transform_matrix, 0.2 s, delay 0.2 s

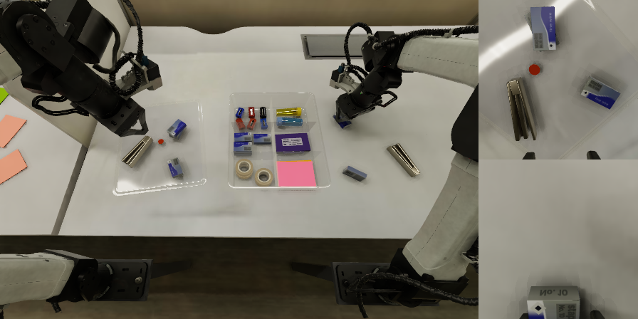R 442 -311 17, 9 6 -99, 43 -90 -2, 38. L 306 229 165, 15 -12 -98, -60 -80 1, 33. Camera 51 1 548, 42 1 -91, 1 -100 -1
right matrix: 0.900 0.428 0.085 0.442 0.424 -0.904 0.058 -0.311 0.102 -0.016 -0.995 0.017; gripper: 0.038
left matrix: 0.782 -0.605 0.152 0.306 -0.592 -0.797 -0.124 0.229 0.196 0.008 -0.981 0.165; gripper: 0.033

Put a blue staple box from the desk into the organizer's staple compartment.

right matrix: 0.891 0.449 0.071 0.438 0.445 -0.893 0.062 -0.309 0.091 -0.023 -0.996 0.059; gripper: 0.014
left matrix: 0.927 -0.324 0.187 0.303 -0.316 -0.946 -0.074 0.221 0.201 0.010 -0.980 0.150; gripper: 0.058
